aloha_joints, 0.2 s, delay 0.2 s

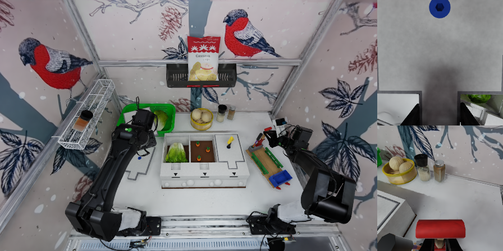R joints -23 85 49 5 -40 -20, 415 -358 187, 85 34 -41, 37 -93 -2, 14. L joints -14 77 85 -72 -16 -31, 300 279 268, 47 17 -87, 35 -94 0, 46. Camera -113 78 878, 65 -1 -76, -1 -100 0
[-0.246, 1.338, 1.482, -1.263, -0.275, -0.540, 0.49, -0.394, 1.487, 0.854, 0.083, -0.693, -0.352, 0.15]

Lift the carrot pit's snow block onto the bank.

[-0.246, 1.338, 1.482, -1.264, -0.275, -0.540, 0.00, -0.394, 1.495, 0.797, 0.173, -0.701, -0.356, 0.00]
